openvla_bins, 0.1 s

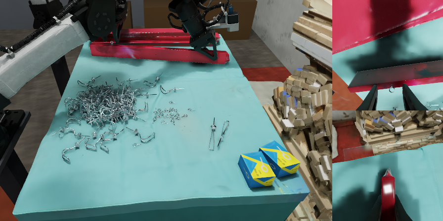R 147 -170 768, 57 69 45, -13 62 -77, 15. L -173 -227 786, -1 77 64, 96 19 -21, 37. Camera 391, 0 -77 -64

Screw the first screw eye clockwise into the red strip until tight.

128 129 129 128 128 129 28 128 128 128 128 128 128 99
